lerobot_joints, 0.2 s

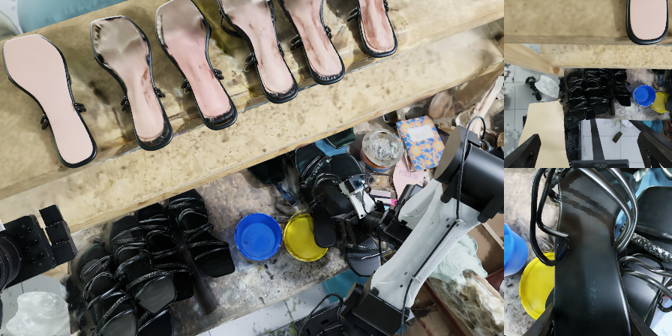R joints -57 132 27 25 -37 -59, 208 -313 112, 57 21 -79, 13 -98 -17, 59. L joints 12 78 97 -84 5 11, 275 223 548, 42 0 -91, -1 -100 0, 95. Camera 60 4 1056, 35 -16 -92, -41 -91 0
{"right_j1.pos": -56.6, "right_j2.pos": 132.3, "right_j3.pos": 26.7, "right_j4.pos": 24.9, "right_j5.pos": -36.5, "right_j6.pos": -58.5, "right_grip.pos": 62, "left_j1.pos": 12.0, "left_j2.pos": 77.9, "left_j3.pos": 96.6, "left_j4.pos": -84.4, "left_j5.pos": 5.1, "left_j6.pos": 11.3, "left_grip.pos": 100}

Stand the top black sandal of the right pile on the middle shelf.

{"right_j1.pos": -70.5, "right_j2.pos": 129.4, "right_j3.pos": 25.4, "right_j4.pos": 16.9, "right_j5.pos": -41.4, "right_j6.pos": -75.9, "right_grip.pos": 19, "left_j1.pos": 12.0, "left_j2.pos": 77.9, "left_j3.pos": 96.6, "left_j4.pos": -84.4, "left_j5.pos": 5.1, "left_j6.pos": 11.3, "left_grip.pos": 100}
